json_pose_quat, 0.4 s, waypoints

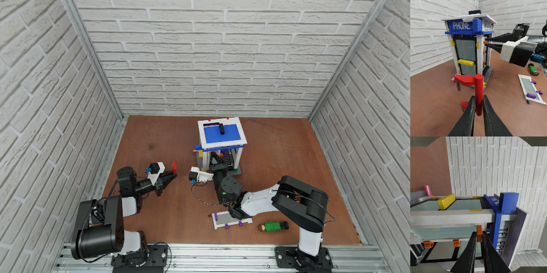R 333 33 198, 97 22 5, -5 -2 100, 9. L 276 200 139, 51 -85 -13, -86 -51 0, 11. Camera -121 68 897, 62 0 -78, 1 -100 1
{"right": {"position": [0.333, 0.033, 0.198], "rotation": [0.451, 0.431, 0.536, 0.569], "gripper": 0.009}, "left": {"position": [0.276, 0.200, 0.139], "rotation": [0.324, 0.654, -0.372, 0.574], "gripper": 0.011}}

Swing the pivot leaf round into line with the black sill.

{"right": {"rotation": [0.470, 0.450, 0.521, 0.552], "gripper": 0.006}, "left": {"gripper": 0.000}}
